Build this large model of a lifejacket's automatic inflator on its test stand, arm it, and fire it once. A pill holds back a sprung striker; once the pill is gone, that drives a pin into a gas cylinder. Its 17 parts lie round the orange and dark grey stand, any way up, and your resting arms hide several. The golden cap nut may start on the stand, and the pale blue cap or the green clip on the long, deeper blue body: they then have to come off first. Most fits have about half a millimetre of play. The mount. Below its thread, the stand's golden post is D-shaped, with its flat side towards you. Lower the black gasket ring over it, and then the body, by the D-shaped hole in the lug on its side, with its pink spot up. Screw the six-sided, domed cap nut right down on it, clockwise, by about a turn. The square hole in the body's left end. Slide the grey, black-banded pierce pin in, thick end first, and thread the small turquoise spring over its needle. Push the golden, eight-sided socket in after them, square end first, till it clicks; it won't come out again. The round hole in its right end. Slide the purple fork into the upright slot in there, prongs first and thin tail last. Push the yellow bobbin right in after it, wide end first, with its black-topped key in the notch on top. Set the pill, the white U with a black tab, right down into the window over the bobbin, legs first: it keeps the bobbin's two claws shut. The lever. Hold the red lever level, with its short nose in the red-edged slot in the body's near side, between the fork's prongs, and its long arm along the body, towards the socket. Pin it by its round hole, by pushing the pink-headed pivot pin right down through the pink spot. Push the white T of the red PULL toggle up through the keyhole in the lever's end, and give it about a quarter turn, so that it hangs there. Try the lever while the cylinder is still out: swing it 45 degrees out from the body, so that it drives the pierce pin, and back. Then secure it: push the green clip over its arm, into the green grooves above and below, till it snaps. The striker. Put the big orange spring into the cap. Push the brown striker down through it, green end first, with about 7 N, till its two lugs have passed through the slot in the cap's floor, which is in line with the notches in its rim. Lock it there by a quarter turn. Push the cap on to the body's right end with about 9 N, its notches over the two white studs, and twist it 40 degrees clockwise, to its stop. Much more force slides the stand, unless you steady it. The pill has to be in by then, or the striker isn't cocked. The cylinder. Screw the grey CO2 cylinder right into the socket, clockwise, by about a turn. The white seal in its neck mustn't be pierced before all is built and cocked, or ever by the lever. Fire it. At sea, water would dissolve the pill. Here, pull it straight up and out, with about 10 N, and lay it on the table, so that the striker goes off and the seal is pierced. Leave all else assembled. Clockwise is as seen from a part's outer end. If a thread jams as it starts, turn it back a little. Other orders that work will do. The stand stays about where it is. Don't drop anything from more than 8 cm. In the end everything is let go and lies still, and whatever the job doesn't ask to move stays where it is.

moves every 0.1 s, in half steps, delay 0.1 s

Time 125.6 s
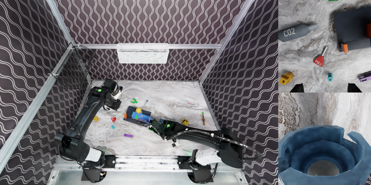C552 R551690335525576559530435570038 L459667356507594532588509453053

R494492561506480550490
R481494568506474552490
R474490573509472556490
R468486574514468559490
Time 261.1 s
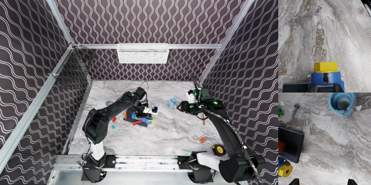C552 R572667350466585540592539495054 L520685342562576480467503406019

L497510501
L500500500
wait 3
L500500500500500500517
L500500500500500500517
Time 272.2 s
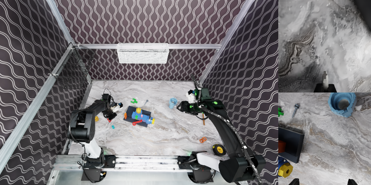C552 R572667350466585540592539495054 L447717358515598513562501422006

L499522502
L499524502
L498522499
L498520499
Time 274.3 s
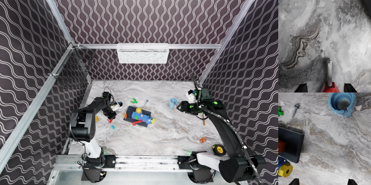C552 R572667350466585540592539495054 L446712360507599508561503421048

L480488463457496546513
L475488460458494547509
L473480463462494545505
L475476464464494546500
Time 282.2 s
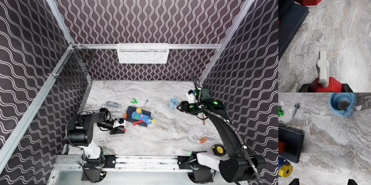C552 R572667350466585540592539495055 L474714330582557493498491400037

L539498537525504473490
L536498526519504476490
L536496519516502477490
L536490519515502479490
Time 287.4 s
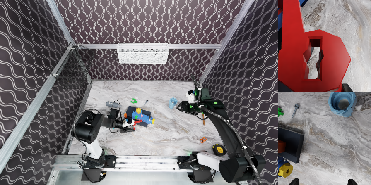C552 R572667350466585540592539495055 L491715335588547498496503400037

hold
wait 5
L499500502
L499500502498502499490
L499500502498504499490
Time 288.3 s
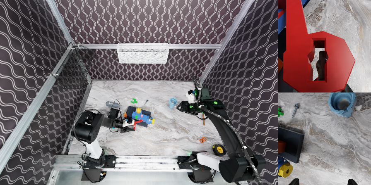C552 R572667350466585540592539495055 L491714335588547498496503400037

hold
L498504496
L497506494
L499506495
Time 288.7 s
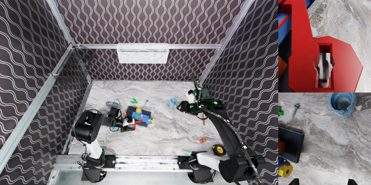C552 R572667350466585540592539495055 L491714336588547497495503400037

L499506495
L500504496
hold
hold
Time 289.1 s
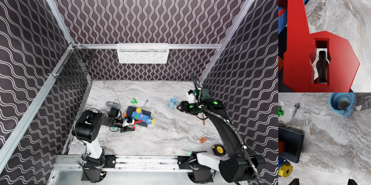C552 R572667350466585540592539495055 L491715335588547496495503400037

hold
hold
hold
hold
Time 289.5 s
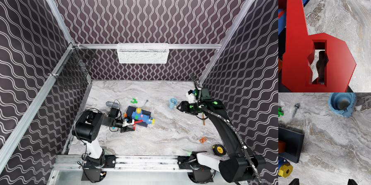C552 R572667350466585540592539495055 L491715335589546496494502400037

L499496502
L499494502498502499490
L499492502
L499492502501504498490
L498494499
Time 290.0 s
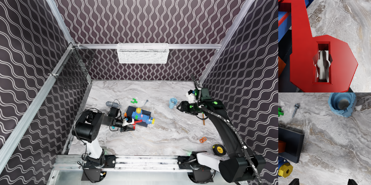C552 R572667350466585540592539495055 L491714336589546495493502400037

L499494497
L500494500498504499490
L500494500
L500492500500504500490
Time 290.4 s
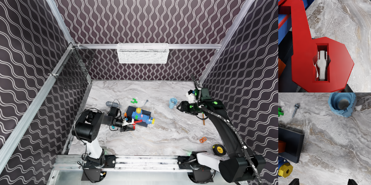C552 R572667350466585540592539495055 L491713336589545494492502400037

L499494497
L499490497
L498484499
L500478500503502499490
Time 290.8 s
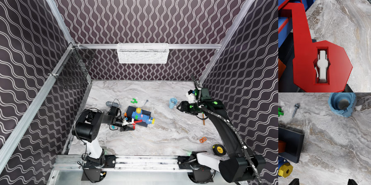C552 R572667350466585540592539495055 L491713335589545492491501400037

L501478503
L502476501
L503474499
L502476497
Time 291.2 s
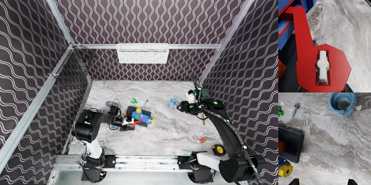C552 R572667350466585540592539495055 L491711335589545492490501400037

L503480499
L503486499
L501488498
L501488498
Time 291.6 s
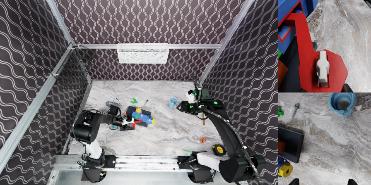C552 R572667350466585540592539495055 L491710336589545492490502400037

L501488498
L503490499
L503492499
hold
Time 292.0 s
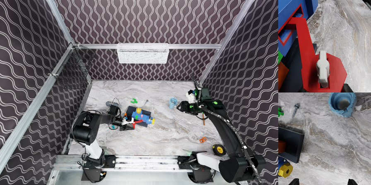C552 R572667350466585540592539495055 L491709336589545493490503401037

hold
hold
L499504502499488502490
L497506505501474503490
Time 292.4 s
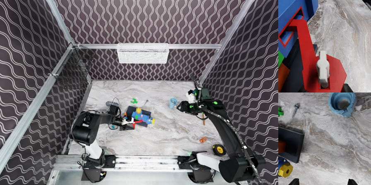C552 R572667350466585540592539495055 L491709336589545493491503400037

L496506507502464501490
L495510513502458504490
L494512515498454503490
L491510516498452503490
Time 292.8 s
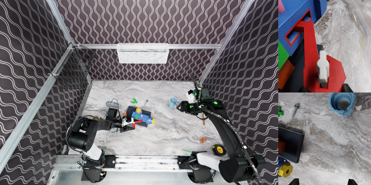C552 R572667350466585540592539495055 L491708336589544509508505400037

L491508520499450502490
L490506522499448502490
L489506523499446502490
L487504527500444500490
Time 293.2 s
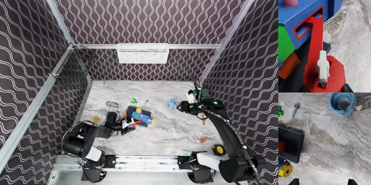C552 R572667350466585540592539495055 L491708335586544526527503404037

L485502530502442501490
L482502534502440501490
L480498537504440500490
L478492541505438499490
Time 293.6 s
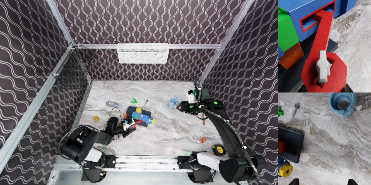C552 R572667350466585540592539495055 L491710335578547540546500411037

L478486545508436498490
L477478547512436495490
L476478549512434495490
L476478549512432495490
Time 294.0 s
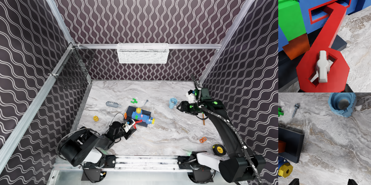C552 R572667350466585540592539495055 L491711335570549552560500420037

L476476553512430495490
L476476558512428495490
L472482555509428496490
L470488554507428500490
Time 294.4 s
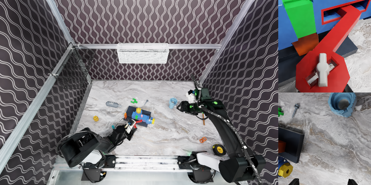C552 R572667350466585540592539495055 L490711336554549569578501438037

L473488549507430500490
L477488542507434500490
L483490532507452500490
L486494524507468500490
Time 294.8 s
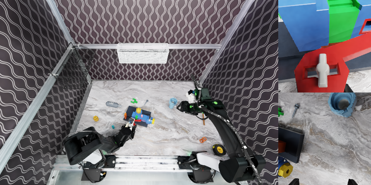C552 R572667350466585540592539495055 L488711340532549581592503462037

L489494519508480498490
L491496516508486498490
L492494514508488498490
L490494513508490498490
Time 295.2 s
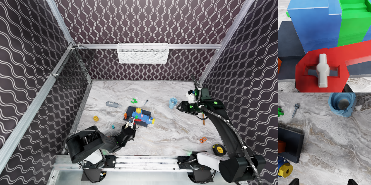C552 R572667350466585540592539495055 L488711341530548582594502465037

L491494511507490500490
L491496511507490500490
L492494509507492500490
L490494508506492501490
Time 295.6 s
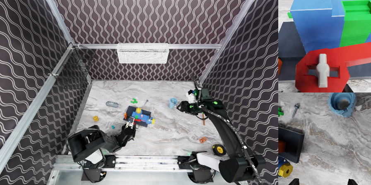C552 R572667350466585540592539495055 L488711342529547583594502466037

L492496505503494502490
L495496504
L496496502
L498498503
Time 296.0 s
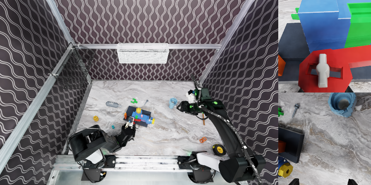C552 R572667350466585540592539495055 L487711342527546584595503468037

hold
hold
hold
hold
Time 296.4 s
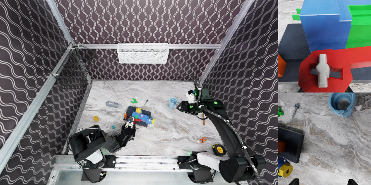C552 R572667350466585540592539495055 L487711343526546585595503469037

hold
L500500500500500500517
L500500500500500500517
L493494473500500500516
L489488445
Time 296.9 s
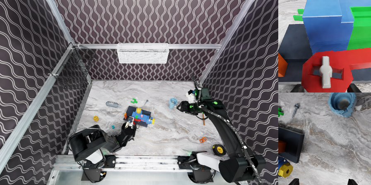C552 R572667350466585540592539495055 L486711342525546585595504470053

L484482437497504498500
L475486448495500501500
L471496467489498507500
L471504471487498513500
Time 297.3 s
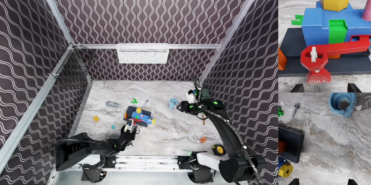C552 R572667350466585540592539495055 L486704335529543586595499468053

L476500477485500514500
L484490484486502512500
L488480488484502511500
L489480487484506511500
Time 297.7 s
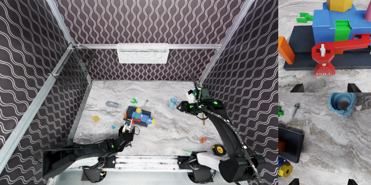C552 R572667350466585540592539495055 L484700333527547584595501468053

L491480483481508512500
L492480482479510513500
L494474483477510515500
L496468484476512514500
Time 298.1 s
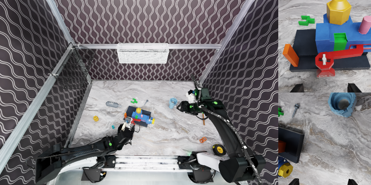C552 R572667350466585540592539495055 L484693333527552581594503467053

L497458489473512514500
L499450495470514515500
L503438506469516517500
L506434513466520519500
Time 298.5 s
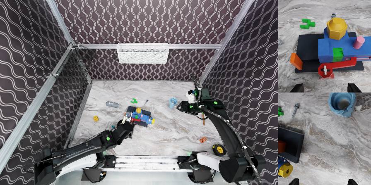C552 R572667350466585540592539495055 L484682335526558577594502466053

L519446530462524522500
L533456543457526521500
L540480547458526520500
L542492543462526517500
